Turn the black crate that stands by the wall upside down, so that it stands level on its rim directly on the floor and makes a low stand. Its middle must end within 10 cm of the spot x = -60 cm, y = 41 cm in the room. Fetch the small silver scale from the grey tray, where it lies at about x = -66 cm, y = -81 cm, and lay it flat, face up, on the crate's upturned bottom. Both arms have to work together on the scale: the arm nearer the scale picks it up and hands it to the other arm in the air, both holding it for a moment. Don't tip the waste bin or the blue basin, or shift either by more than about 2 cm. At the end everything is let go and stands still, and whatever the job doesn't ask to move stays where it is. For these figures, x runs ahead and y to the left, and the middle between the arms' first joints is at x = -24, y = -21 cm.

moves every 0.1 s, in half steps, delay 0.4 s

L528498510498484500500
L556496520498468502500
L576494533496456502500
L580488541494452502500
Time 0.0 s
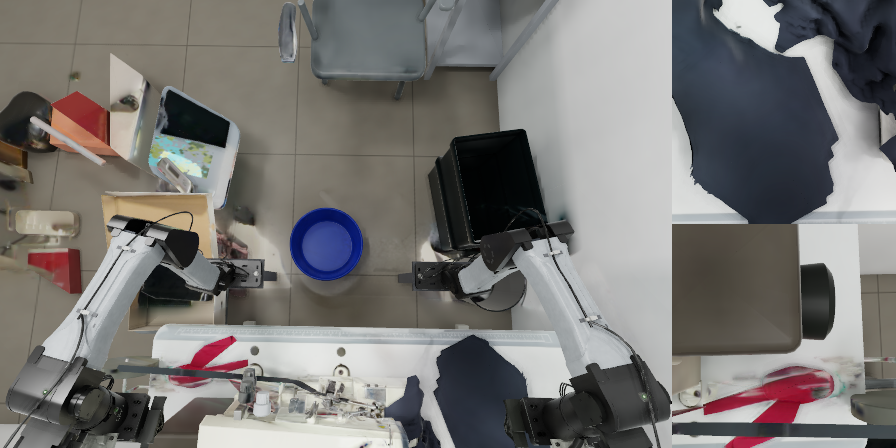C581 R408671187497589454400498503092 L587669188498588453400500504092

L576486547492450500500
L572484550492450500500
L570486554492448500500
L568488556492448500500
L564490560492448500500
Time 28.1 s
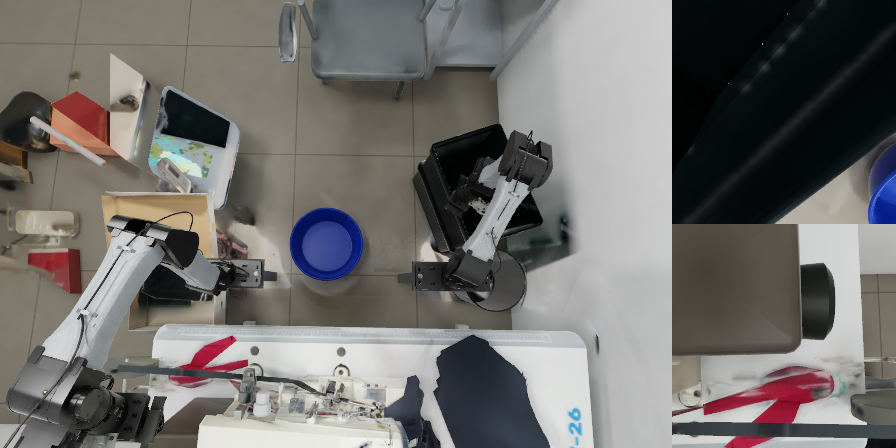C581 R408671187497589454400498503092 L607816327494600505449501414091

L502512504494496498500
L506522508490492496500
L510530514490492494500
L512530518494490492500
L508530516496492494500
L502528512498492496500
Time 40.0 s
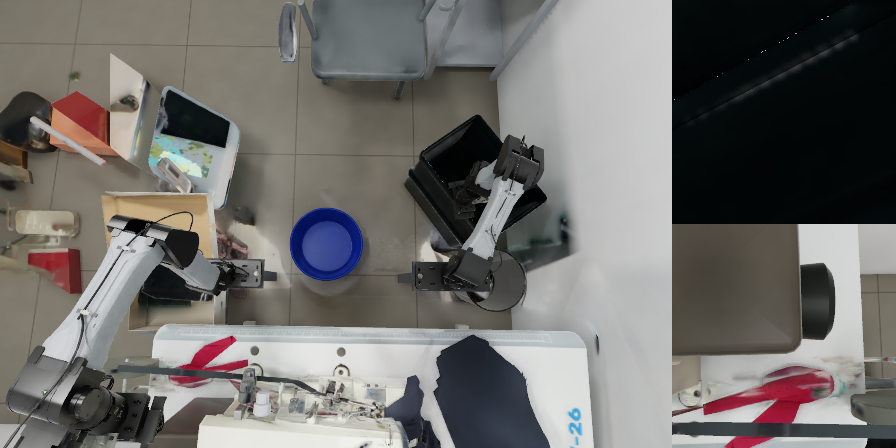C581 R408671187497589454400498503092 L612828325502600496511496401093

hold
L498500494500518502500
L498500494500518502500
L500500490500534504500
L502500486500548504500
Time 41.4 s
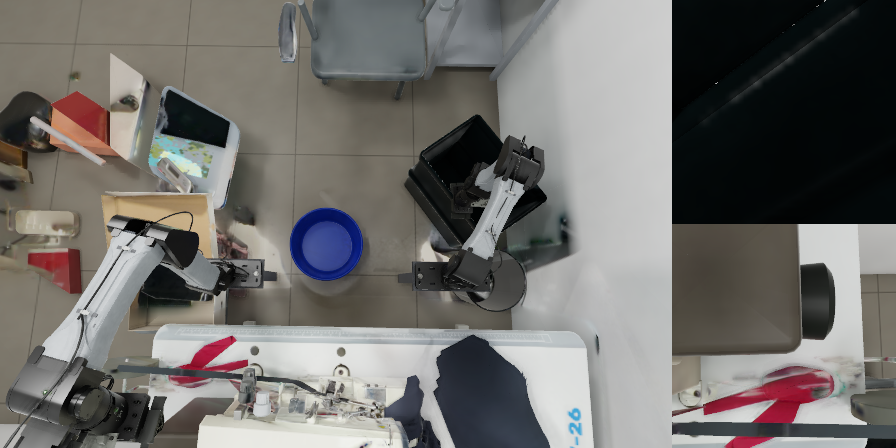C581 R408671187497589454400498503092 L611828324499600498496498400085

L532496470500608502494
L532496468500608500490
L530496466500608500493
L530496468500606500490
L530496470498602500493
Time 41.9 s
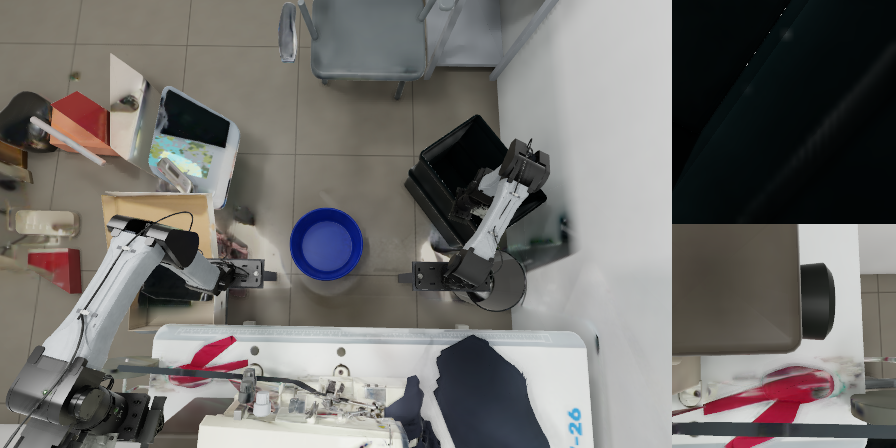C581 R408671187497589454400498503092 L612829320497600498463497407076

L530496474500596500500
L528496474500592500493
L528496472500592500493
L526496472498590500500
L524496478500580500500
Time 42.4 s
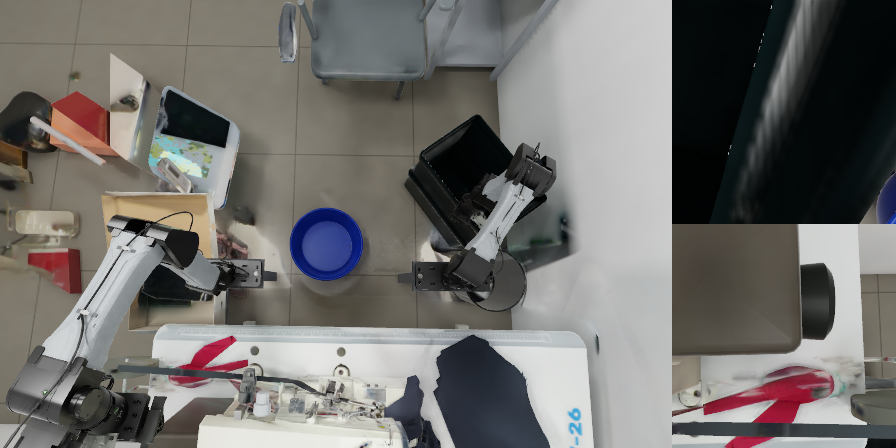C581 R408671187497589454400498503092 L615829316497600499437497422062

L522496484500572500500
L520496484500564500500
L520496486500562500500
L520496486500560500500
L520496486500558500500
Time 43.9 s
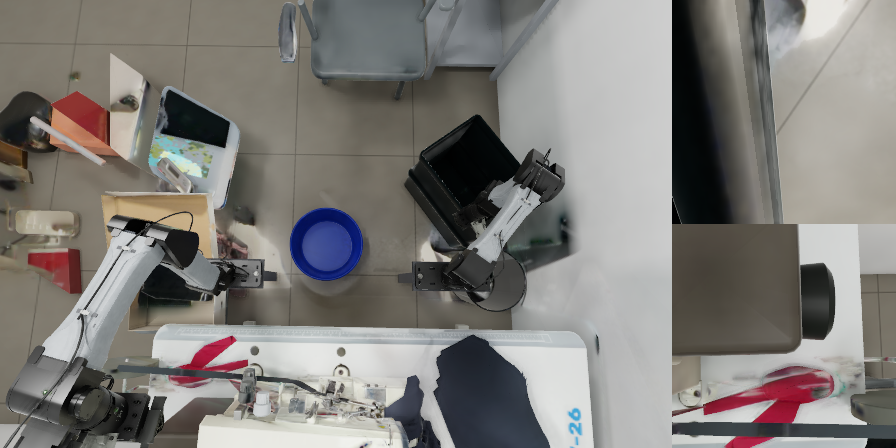C581 R408671187497589454400498503092 L619829312496600499414496450056

L506498506
L504498504
L504498504
L504498504
L506498504500492498488
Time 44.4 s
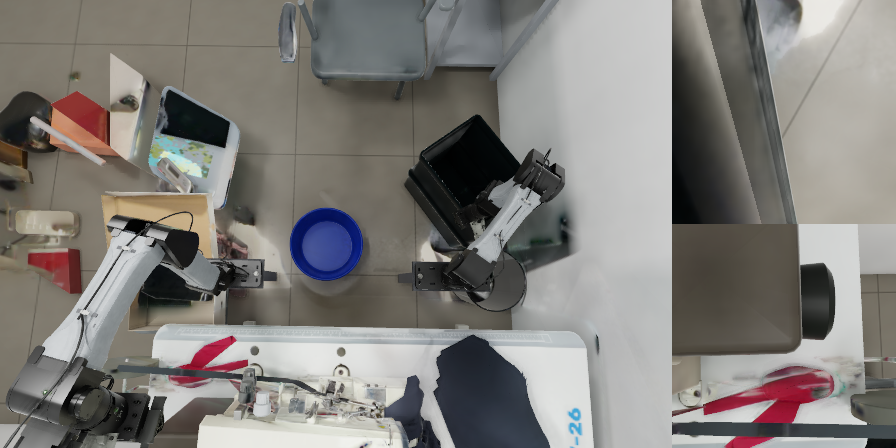C581 R408671187497589454400498503092 L619829312496600499409496458056

L510496506500486498488
L512496508500482496482
L510496508500480498487
L506496506500484500461
L502496504500488502467
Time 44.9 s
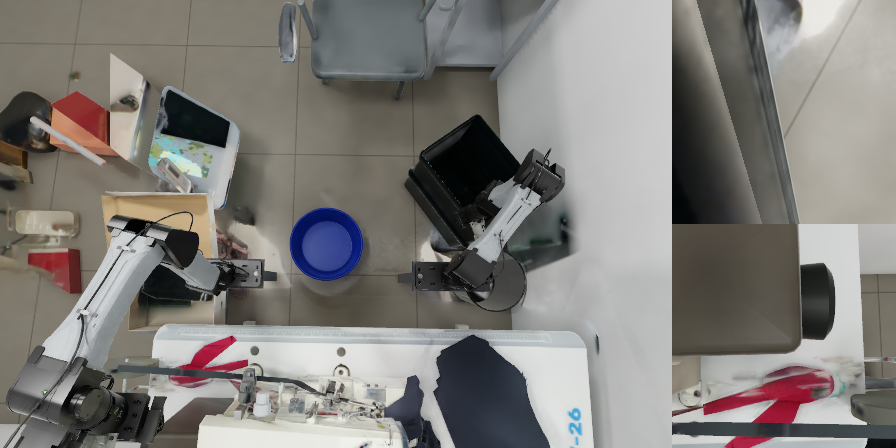C581 R408671187497589454400498503092 L619829312497600499409497459048

L492498498500492504483
L490498498500498504483
L490498496500500506483
L490498496
L490498498
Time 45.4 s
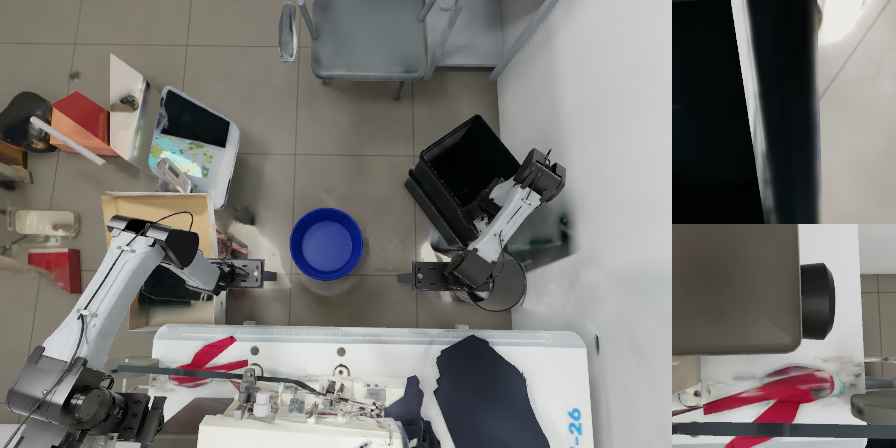C581 R408671187497589454400498503092 L622829313501600499413500451017

L490498498
L492498496
L492498496
L494498500
L494498500
L494498502
L494498500
L496498500
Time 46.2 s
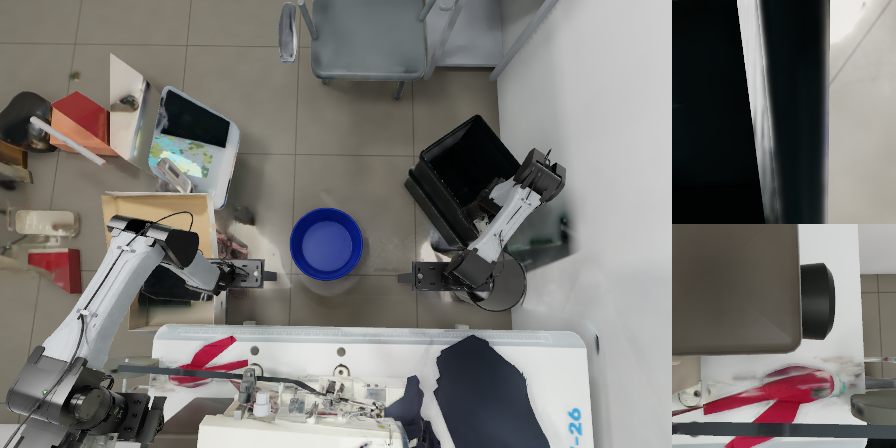C581 R408671187497589454400498503092 L622829313500600499414500450017

L496498502
L496498502
L496498502
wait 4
L504494502
L506490504498500502490
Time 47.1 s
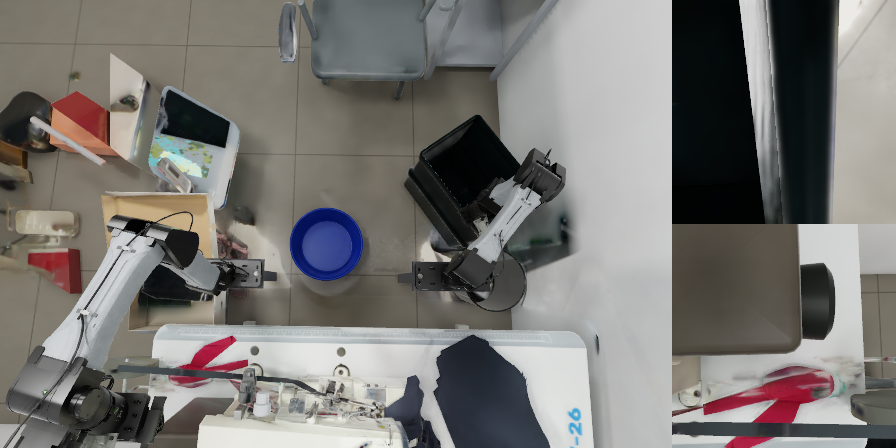C581 R408671187497589454400498503092 L621829313499600499414499449017

L510488506
L516486508498498502490
L520492508
L522494508500494498490
L520496506500490496490
L520498506500488496490
L520498504502486496490
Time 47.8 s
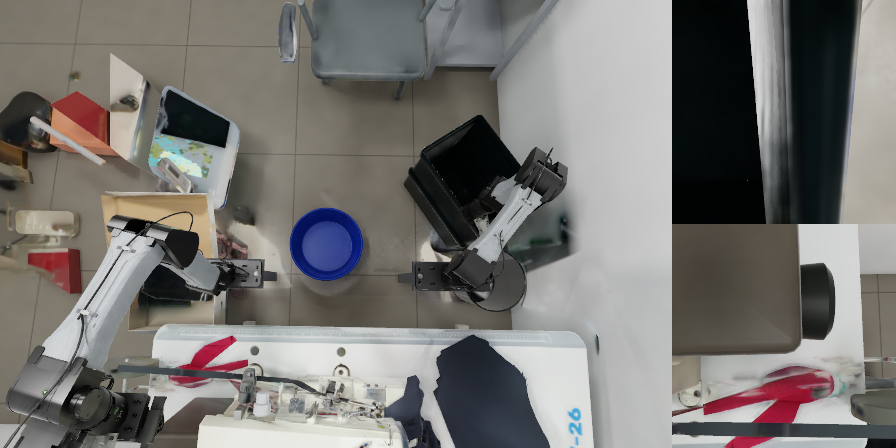C581 R408671187497589454400498503092 L621827314496600498414495450017

L522498504502484496490
L522498506500482496490
L524498506500480494490
L524500504500480494490
L524500506500478494490
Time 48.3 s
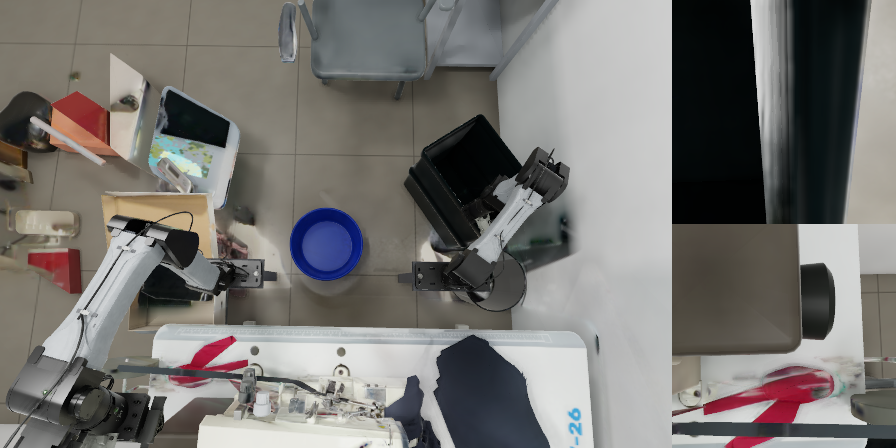C581 R408671187497589454400498503092 L621827314494600498414494449017

L526500506500476494490
L526500508500472492490
L526502510502470492490
L526502510502468492490
L528502512502466492490
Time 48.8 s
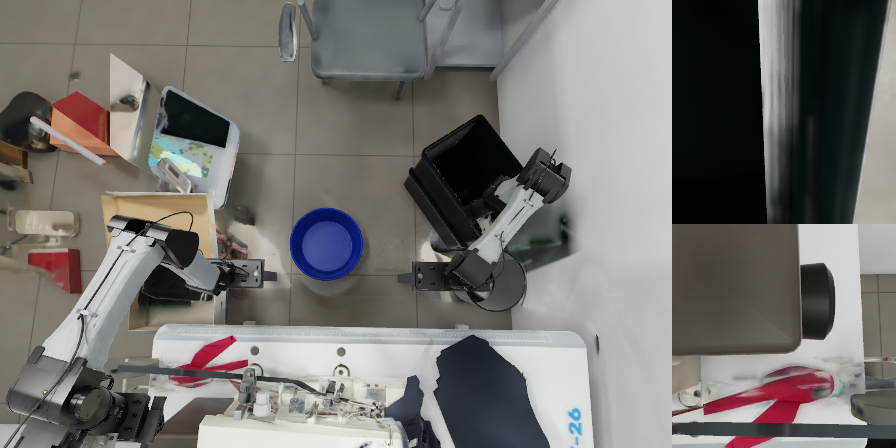C581 R408671187497589454400498503092 L622827314493600497415493447016

L528502514502464492490
L526504516502464492490
L522504516502466492490
L520504518502468492490
L520504516502468490490
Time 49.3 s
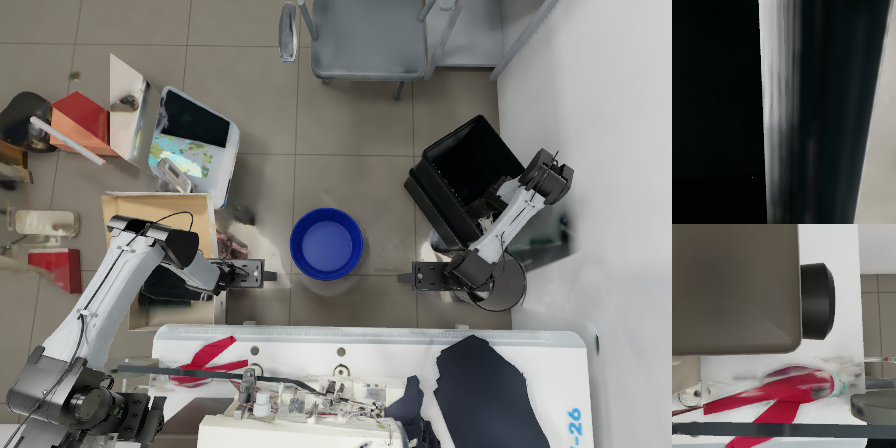C581 R408671187497589454400498503092 L623826314493600497416492446016

L520504516502470490490
L520504516502470492490
L518504516502470492490
L514504516502472492490
L506506514502476494490
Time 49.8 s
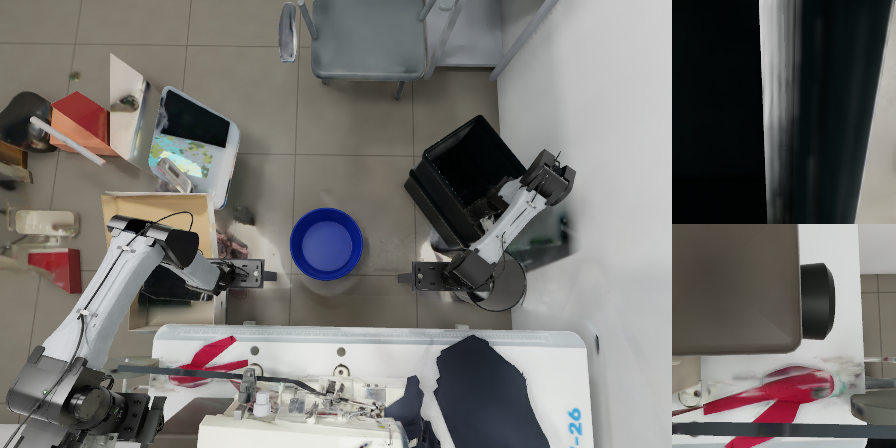C581 R408671187497589454400498503092 L624826313492600497417492445016

L500506510502480498490
L496506508502482500490
L492506506502484500490
L488506504502488502490
L486504502500490504490
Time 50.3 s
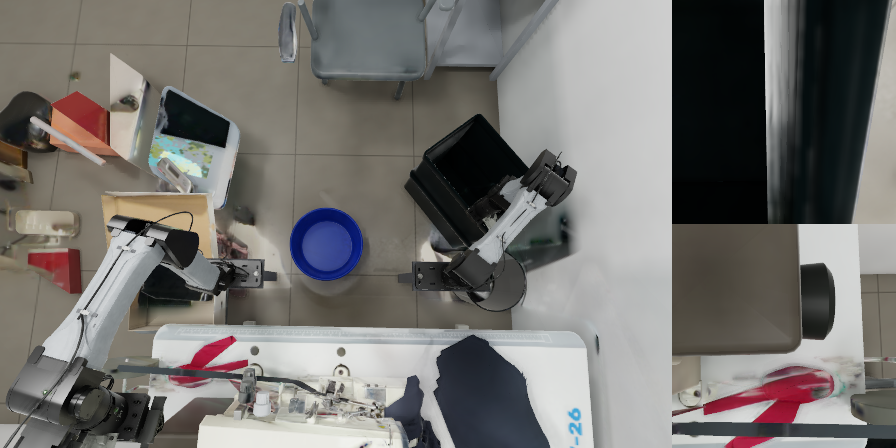C581 R408671187497589454400498503092 L627826314496600496420494440016

L484502500500494504490
L488502500502496504490
L488500496
L490500494
L492500494
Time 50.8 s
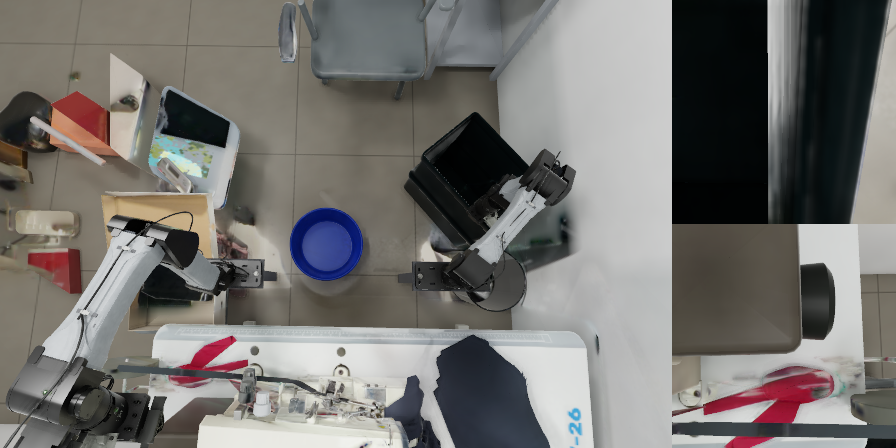C581 R408671187497589454400498503092 L628827315498600496423496436016

L492500494
L492500494
L494500496500498504490
L498498498500496504490
L500498500500492504490
L502500502500488504490
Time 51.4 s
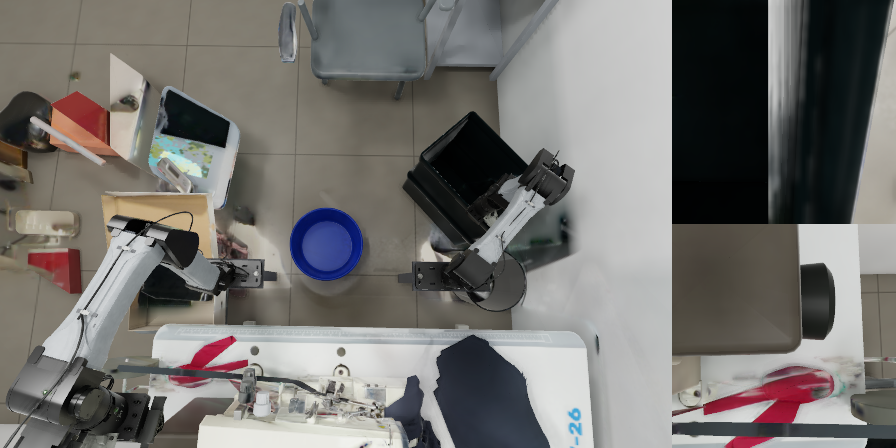C581 R408671187497589454400498503092 L627827316498600497425497434016

L506498504500484502490
L508498506500482502490
L512500504498480502490
L516500504498482502490
L520500500498482500490
L524500496498482500490
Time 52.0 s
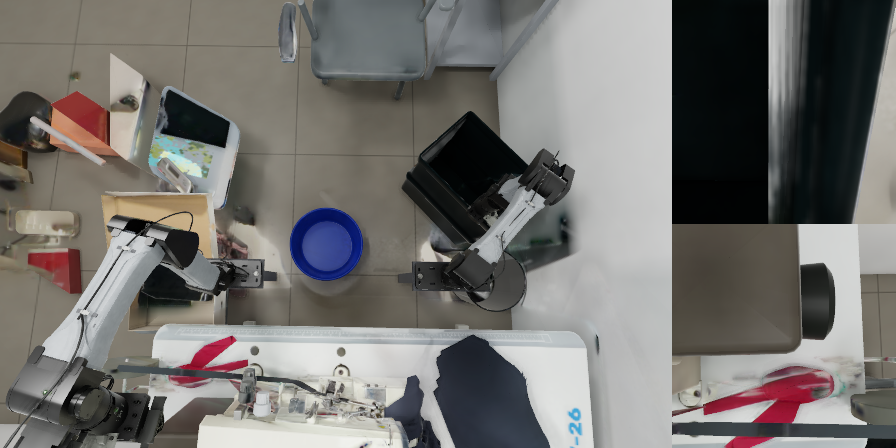C581 R408671187497589454400498503092 L627827316498600497427497432016

L526500494498482500490
L528502492498484500490
L528502492496484500490
L526502490496484500490
L526502490496484498490
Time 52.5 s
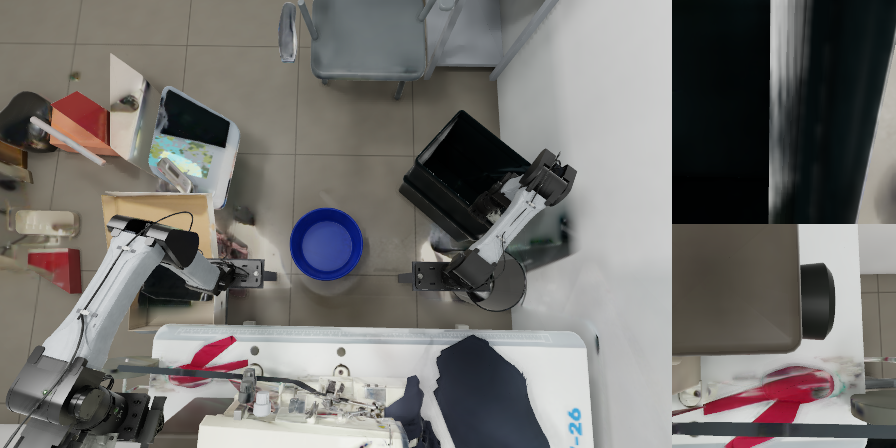C581 R408671187497589454400498503092 L629827317497600498434496425017

L524504488496484498490
L526502488494484498490
L528502488494484498490
L528502488494484498490
L528502488494486498490
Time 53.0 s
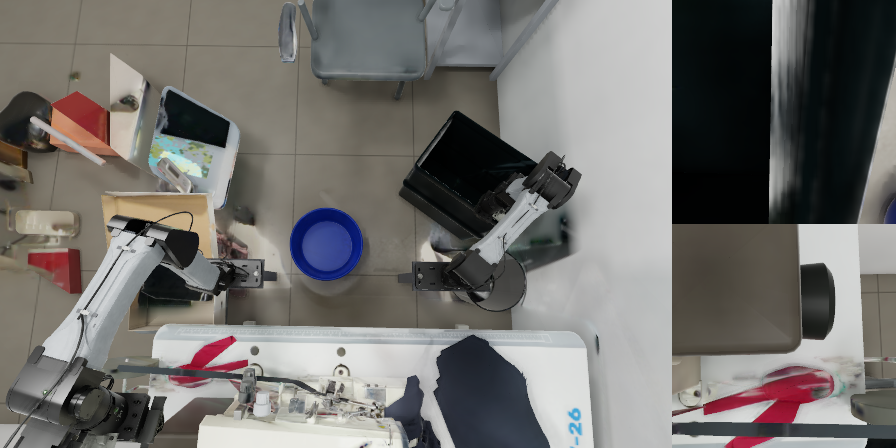C581 R408671187497589454400498503092 L632827318497600499442497419017

L526502488494488498490
L524502486494490496490
L520506482494492496490
L518508480494494496490
L516510478496496494490
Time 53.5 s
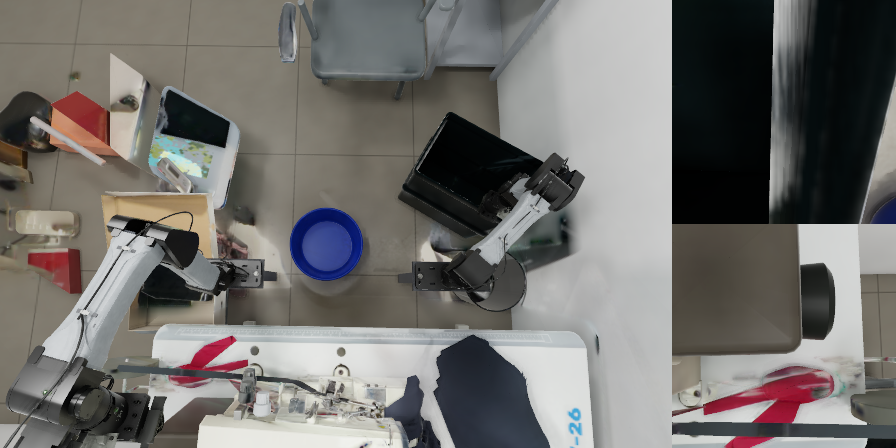C581 R408671187497589454400498503092 L636827318496600499451497413017

L514512476496498494490
L510512474496500494490
L508512476496502494490
L508510478494504496490
L508508480494504496490
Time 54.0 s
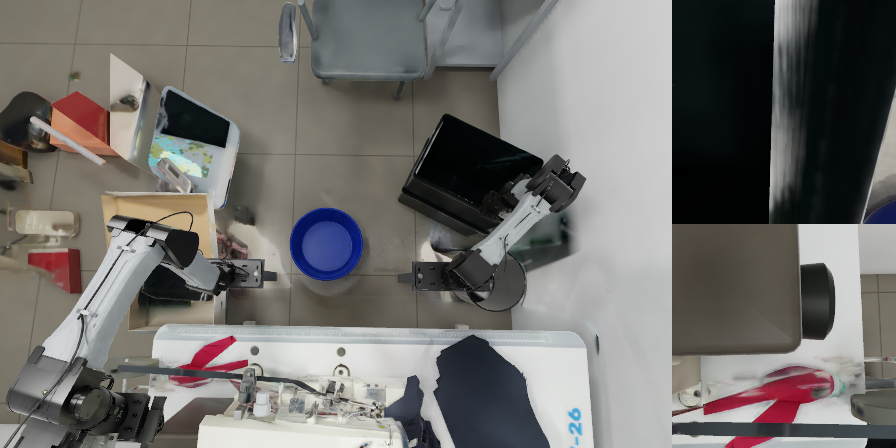C581 R408671187497589454400498503092 L637827318496600500456499410017

L510506482494504496490
L510506482492504496490
L508506482492504496490
L510506482494504496490
L510506484494504496490
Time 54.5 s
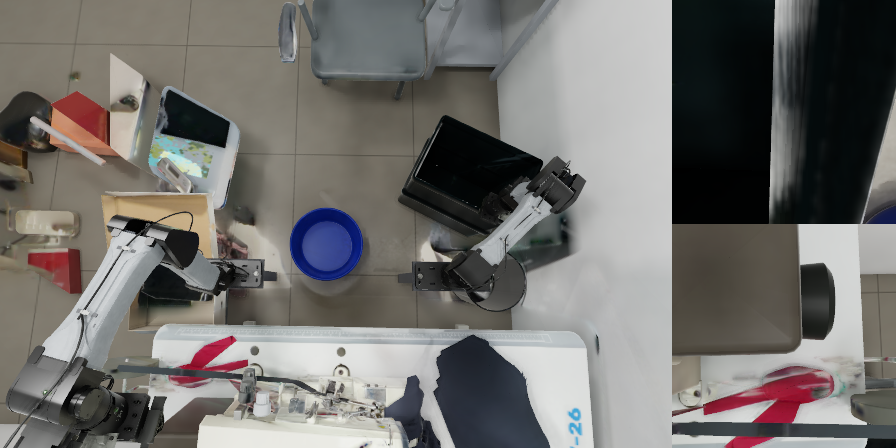C581 R408671187497589454400498503092 L637828317497600502457500410017

L508504484494504496490
L508504484494504496490
L508504486494504496490
L508504488494502496490
L508502488494502496490
L508502490494502496490
L508502490494502496490
L508502492494502496490
L508502492494502496490
L508502492494502496490
L508502492496502494490
L506500492496502494490
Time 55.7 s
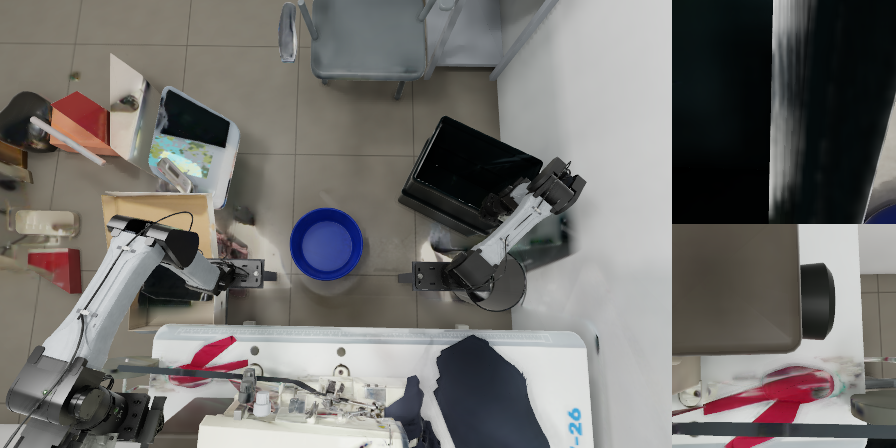C581 R408671187497589454400498503092 L637829317496600502456500410017

L506502490496502496490
L506500492496502496490
L506500492496502496490
L506500492496502496490
L506500492496502496490
L506500492496502496490
L504500492496502496490
L504500492496502496540
L504500492496502496540
L498500498500504500532
L486500522514506510506
L478502528518506516500
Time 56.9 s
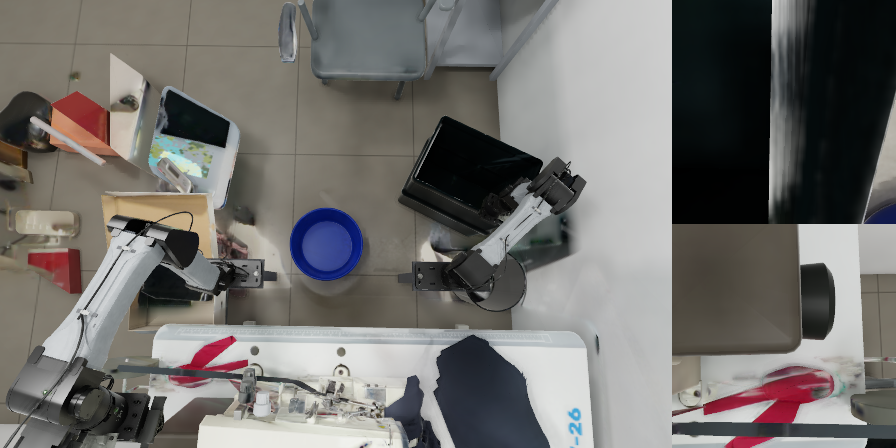C581 R408671187497589454400498503092 L637829316497600500457499410022

L476502530518506516500
L476502530518504516500
L478502528518504514500
L454502538516504514500
L432500546514502514500
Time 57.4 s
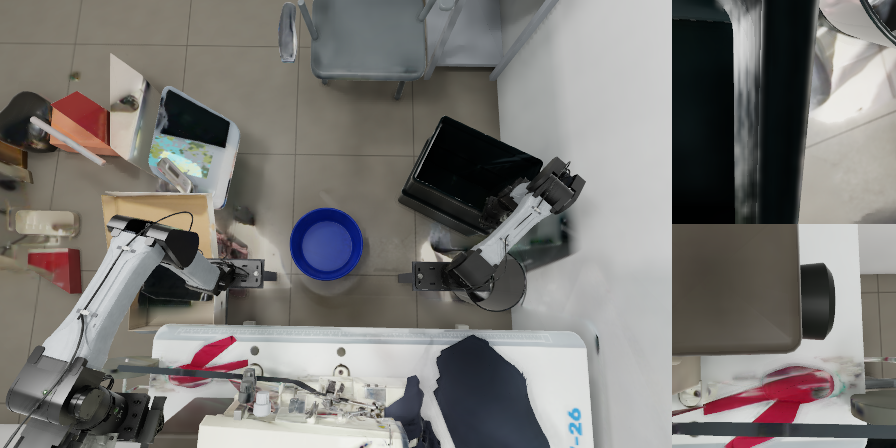C581 R408671187497589454400498503092 L640829312505600491458494409059

L432500544510500512500
L426498549510500510500
L426496551510502508500
L434496544508502508500
L432494548508502508500
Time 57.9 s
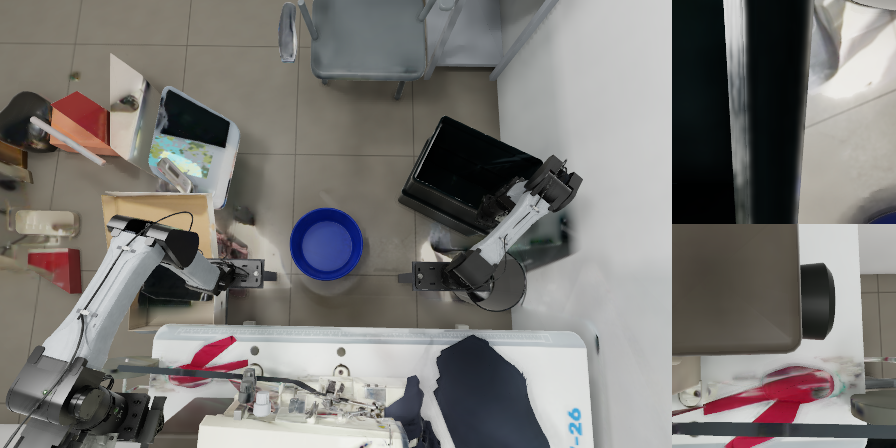C581 R408671187497589454400498503092 L633829315499600496457496410059

L430494552510504508500
L438494546510502508500
L432494548510502508500
L428492549510504508500
L434492546508502508500
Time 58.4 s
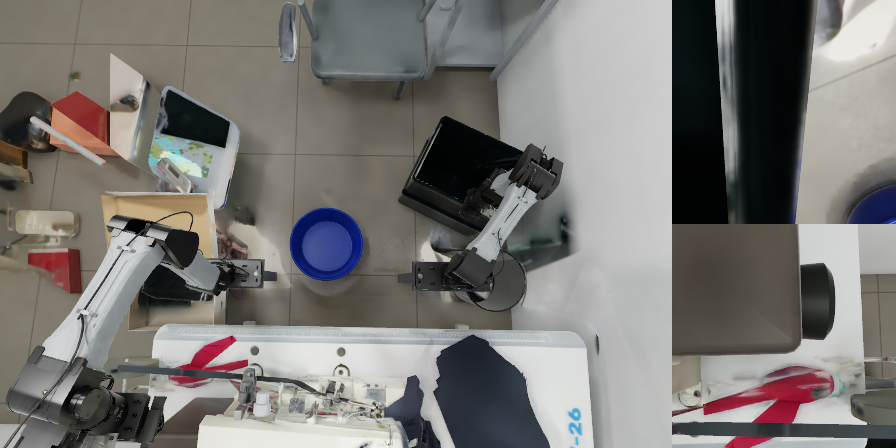C581 R408671187497589454400498503092 L620830321496600497458495410059

L428492548508502510500
L428492549508504510500
L436492548508504508500
L432492552510502508500
L436492554510504508500
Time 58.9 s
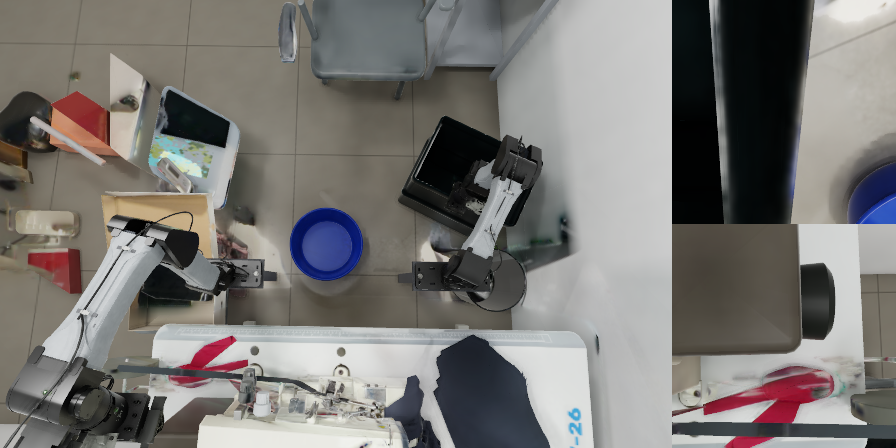C581 R408671187497589454400498503092 L607830327493600498458496409059

L436494554510502508500
L454494546510502508500
L460494542508502508500
L464494538508502508500
L462494538508500508500
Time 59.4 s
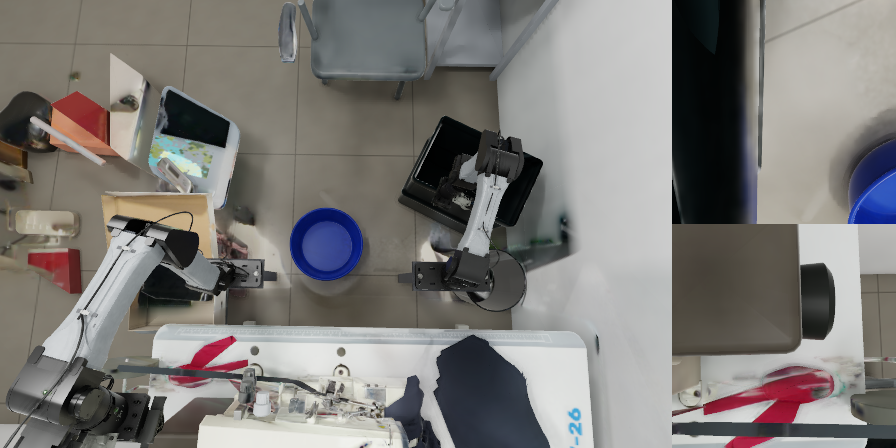C581 R408671187497589454400498503092 L595830332491600499458495409059

L462496532506500508500
L466496530506500508500
L470496528506500508500
L470498526504498508500
L470498524504498508500
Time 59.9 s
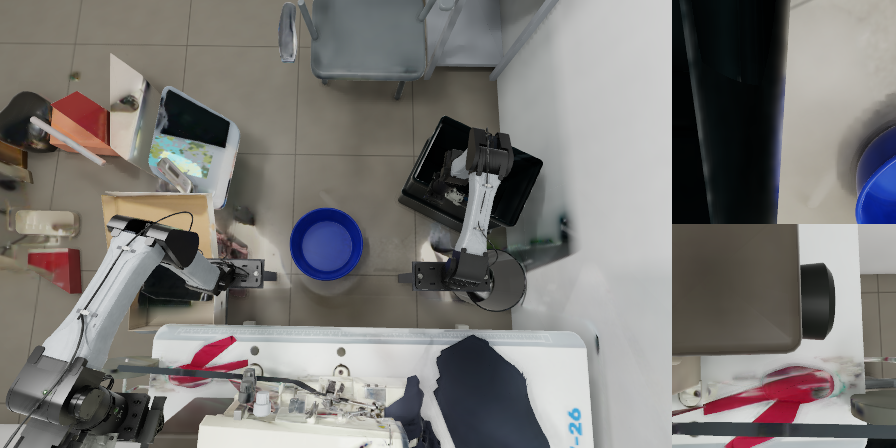C581 R408671187497589454400498503092 L589829336490599501457497410059

L468498526506498508500
L472500516504498506500
L478500512502498506500
L484500510502498506500
L486500512502498506500
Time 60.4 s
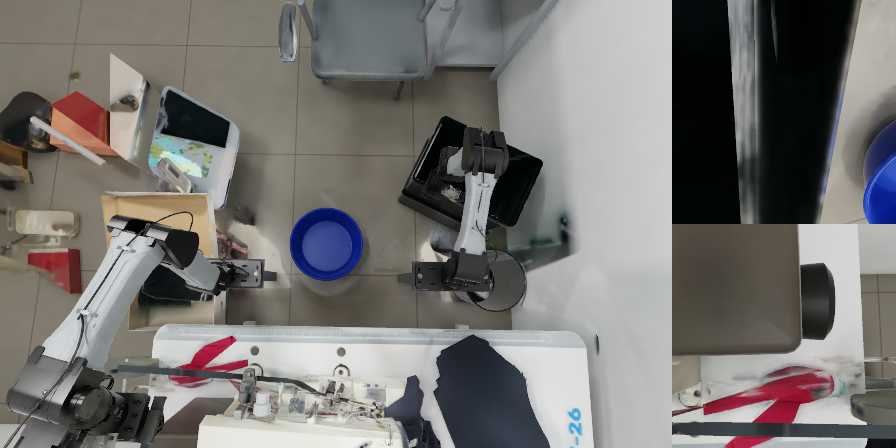C581 R408671187497589454400498503092 L586829340489599503457498410059

L486500512504498506500
L486500512504498506500
L486500508502498506500
L488500506
L490500506
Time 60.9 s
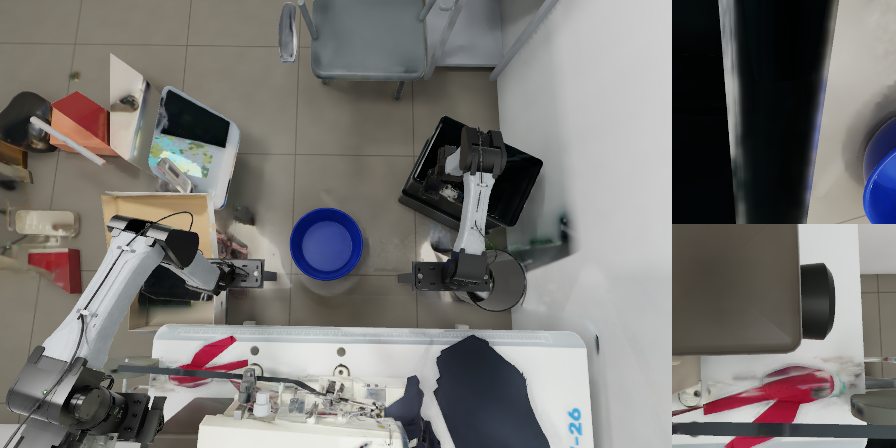C581 R408671187497589454400498503092 L585829340489599503457498410059

L492500502
L492502502
L492502500
L494502500
L494502500
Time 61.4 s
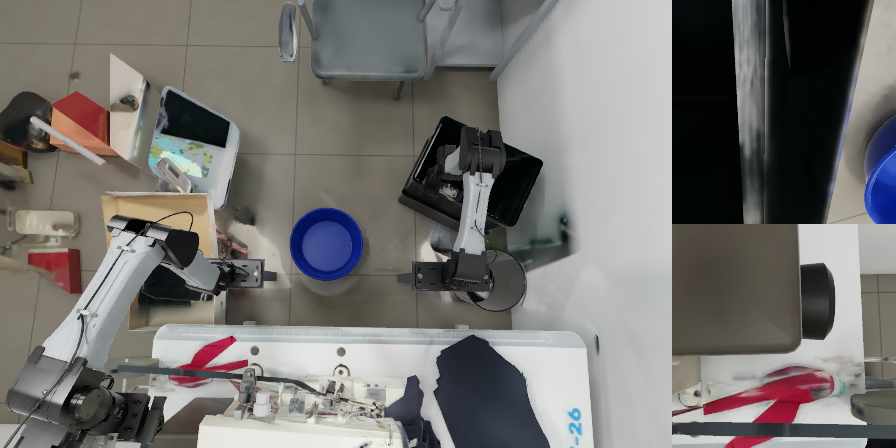C581 R408671187497589454400498503092 L584829341488599503457498410059

L494502500
L494500500
L494500500
L494500500
L494502500
L494502500
L496500500500500504460
L498502502500500504460
L498502502500498502461
L498502488498498502479
L496504484498498502484
L496504484498498502484
L496504484496498502484
L496504484
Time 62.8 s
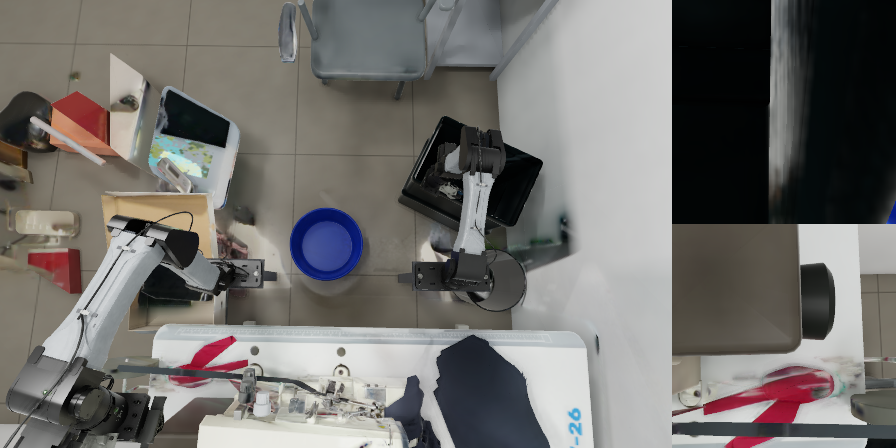C581 R408671187497589454400498503092 L584828343488599505456499410017

L498504484
L498504484
L496504484
L496504484
L498504484
L496504484
L496504484
L496500484
L494496484498496504490
L490492484
L488490484498496504490
L486484484498496506490
L482478482500496506490
L478472482500496508490
L476466488500496510490
L472458492500494512490
L470450496502496514490
L466442500502496514490
L462432508504496516490
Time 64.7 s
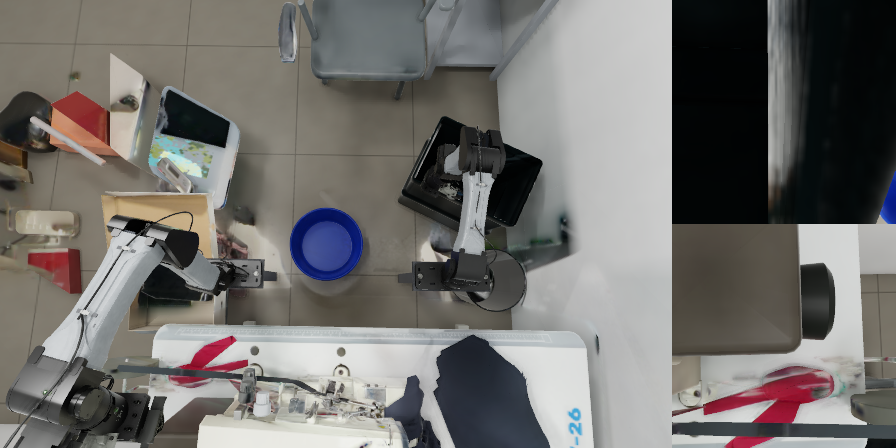C581 R408671187497589454400498503092 L584828343489599506456501410016

L460424520508496518490
L456414528510498520490
L454408538514500522490
L452404546516502524490
L450400554518504528490
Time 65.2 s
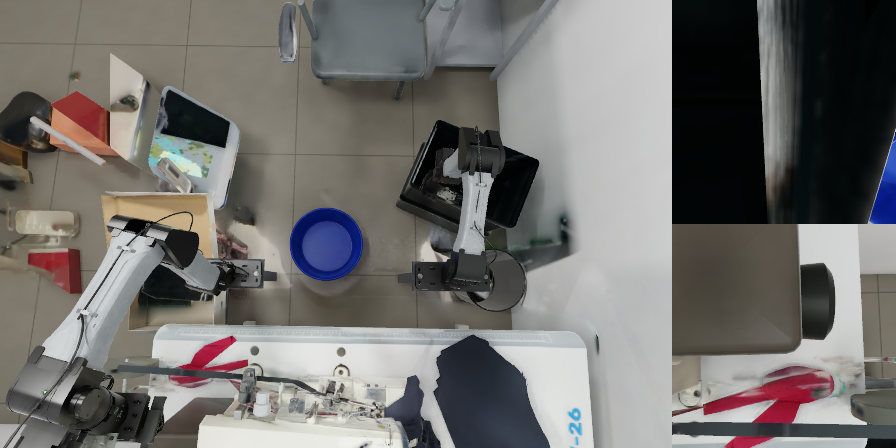C581 R408671187497589454400498503092 L582828338487599504458498409016

L448396562522504530490
L448392566524504532490
L446390564524504532490
L446390566526502534490
L446388568526500534490
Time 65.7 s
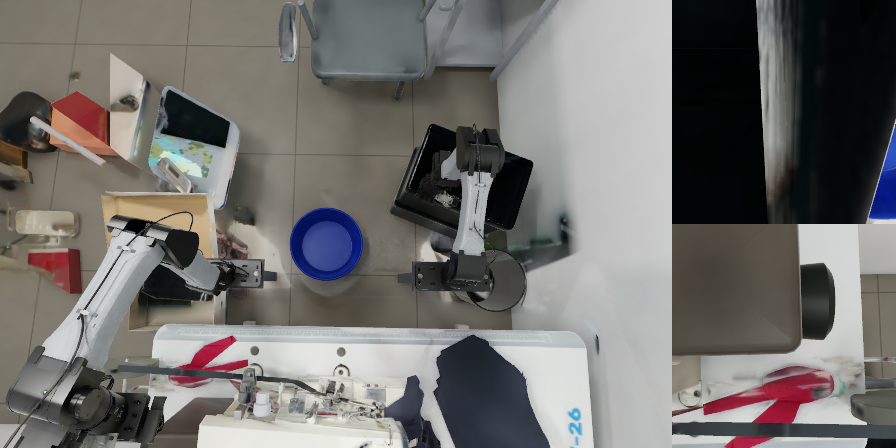C581 R408671187497589454400498503092 L577823332483599500461494408016

L446388570528500536490
L446386572530498538490
L444386572530498540490
L442386572532496540490
L439388574534496542490
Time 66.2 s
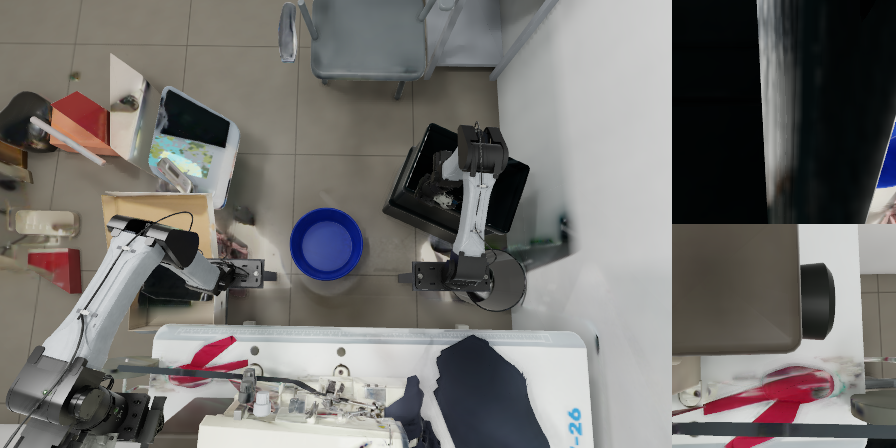C581 R408671187497589454400498503092 L573817331476597502459492409016

L437388574534494544490
L441394576532492540490
L445398576532492538490
L447402578532492538490
L447404576532492538490
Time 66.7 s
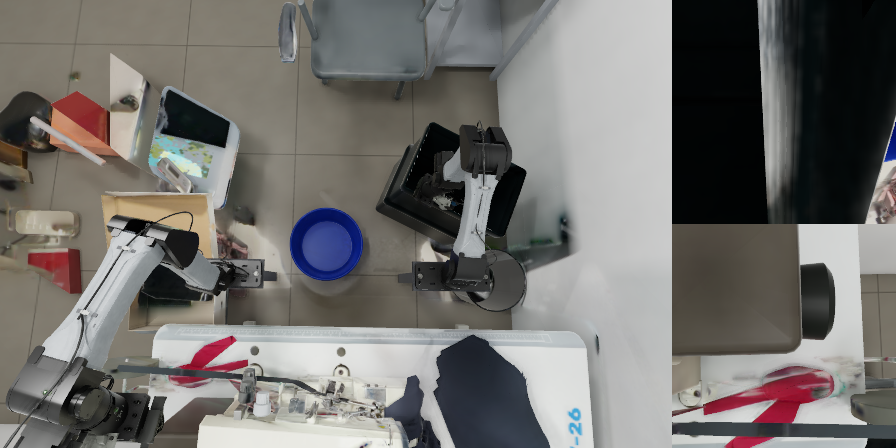C581 R408671187497589454400498503092 L570812330471596504458491410016

L447406576532492536490
L447406576532492536490
L449408578530492536490
L453416576530490534490
L458428570528490530490
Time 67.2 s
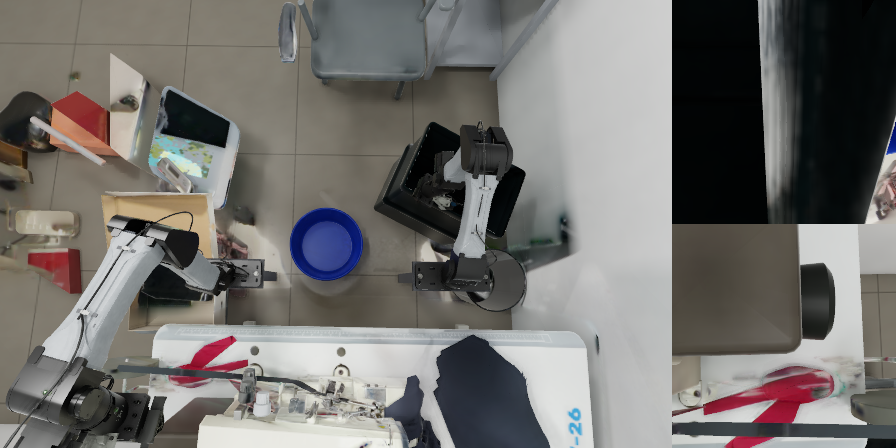C581 R408671187497589454400498503092 L570811330469595505457491410016

L462440558524490526490
L464452544520488524490
L468462534516488522490
L470472528514488520490
L472478522512490518490
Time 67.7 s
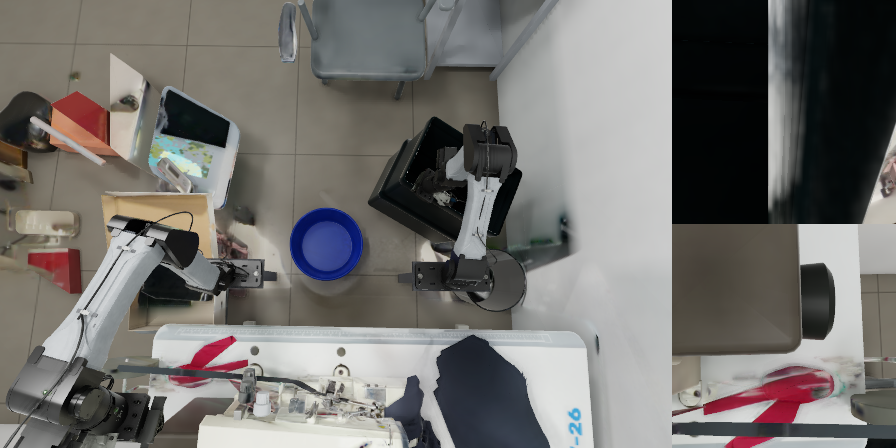C581 R408671187497589454400498503092 L567804334464593511456493410016

L474482518510492518490
L472482516508492518490
L472484514508492518490
L472484514508494518490
L472484514506494520490
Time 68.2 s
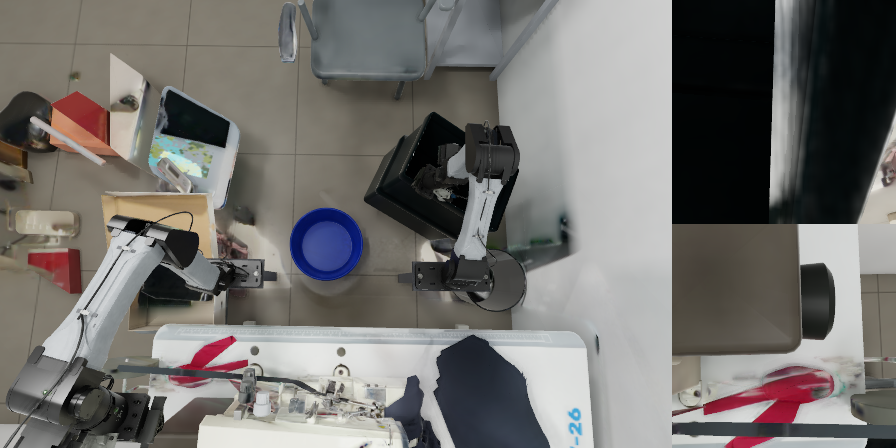C581 R408671187497589454400498503092 L567801337462591514457496410016

L472484512506494520490
L470486512506494520490
L470486510506494520490
L470486510506494520490
L470486510504496520490
L470486510504494520490
L470486508504494520490
L470486506504494520490
L470488502504496520490
L470488498502496522490
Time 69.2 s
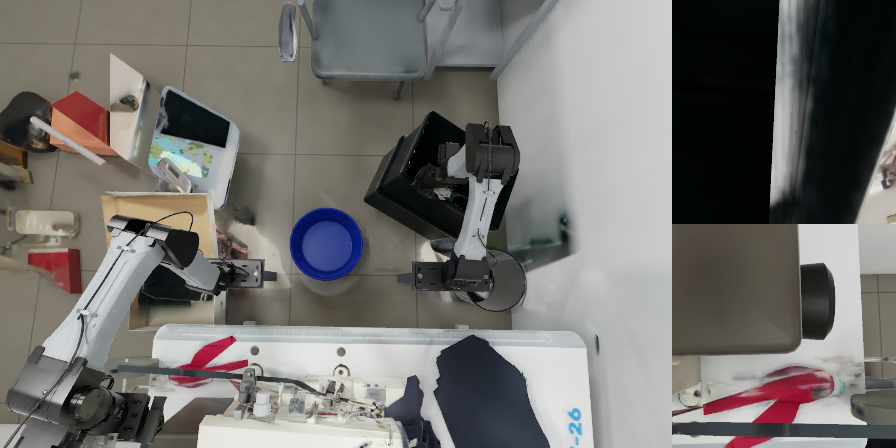C581 R408671187497589454400498503092 L567801338463592515458498409016

L468488498502496522490
L470488496502496522490
L470488498506496520490
L470488498510498518490
L470490496512498516490
L470494484510498516490
L470496474506496514490
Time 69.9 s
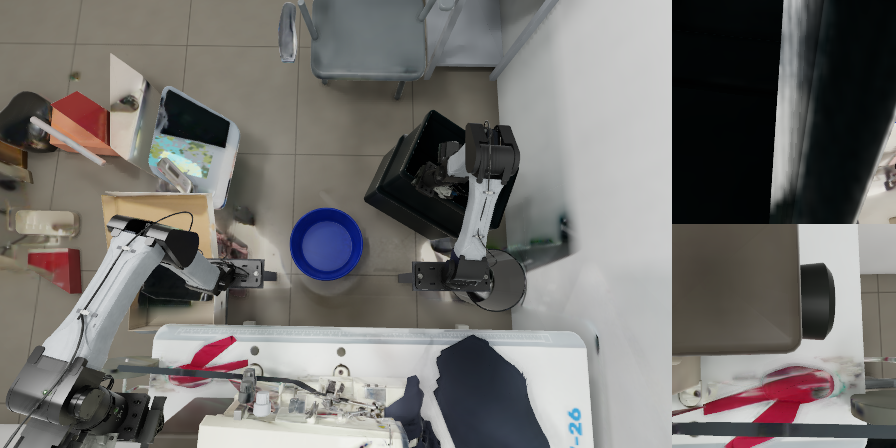C581 R408671187497589454400498503092 L567801339463592516459499409016

L500500500500500500490
L500500500500500500490
L500502490
L502502488496506498490
L504504488494508498490
